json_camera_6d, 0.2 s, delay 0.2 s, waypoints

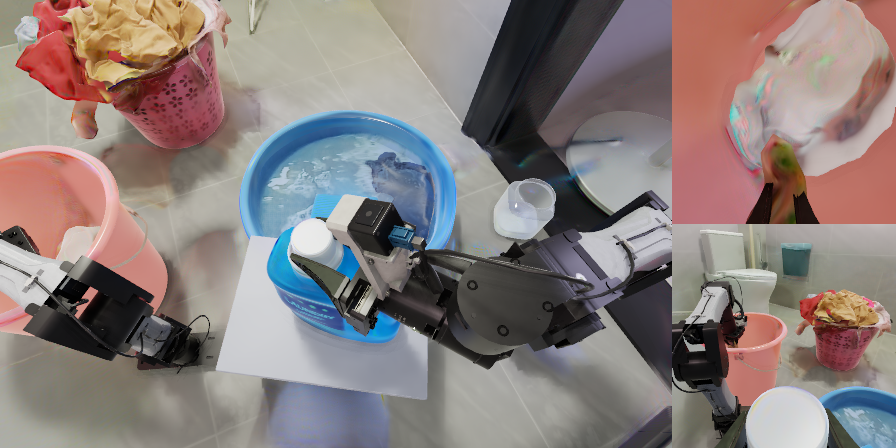R -23 19 374, -85 -41 33, 51 -78 36, 43. L -542 85 647, -15 36 92, 75 -56 35, 13. Camera 840, -2 -47 -88
{"right": {"position": [-0.023, 0.019, 0.374], "rotation": [-0.110, -0.476, -0.873, 0.511, -0.780, 0.361], "gripper": 0.043}, "left": {"position": [-0.542, 0.085, 0.647], "rotation": [-0.643, -0.744, 0.184, 0.750, -0.563, 0.347], "gripper": 0.013}}

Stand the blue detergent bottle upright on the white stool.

{"right": {"position": [-0.017, 0.016, 0.381], "rotation": [-0.098, -0.488, -0.867, 0.508, -0.774, 0.378], "gripper": 0.000}, "left": {"position": [-0.536, 0.131, 0.686], "rotation": [-0.461, -0.800, 0.384, 0.886, -0.392, 0.248], "gripper": 0.000}}
